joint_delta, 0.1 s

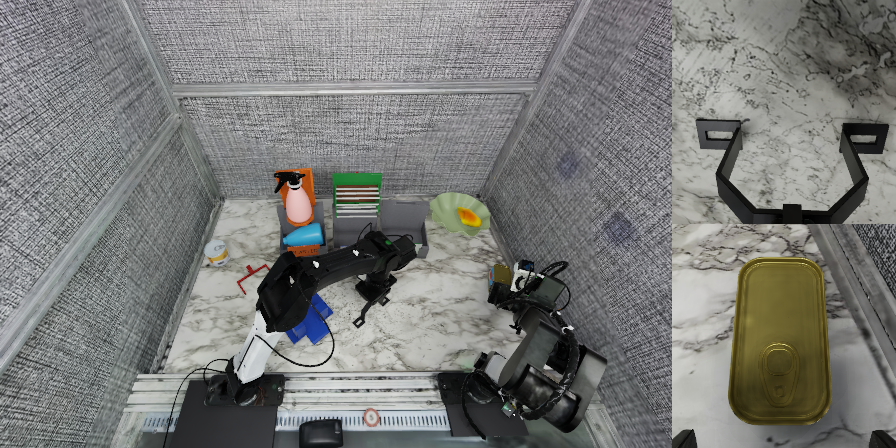R joints -41 66 21 -3 -16 -14, 248 -460 64, 67 -23 -71, -33 -94 0, 79. L joints -57 122 105 -72 2 -97, 221 -46 92, -1 -1 -100, 64 -77 0, 8. Camera -156 56 856, 66 1 -75, -1 -100 -2

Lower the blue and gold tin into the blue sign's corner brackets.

R508526499529507507499 L500500500500500500492
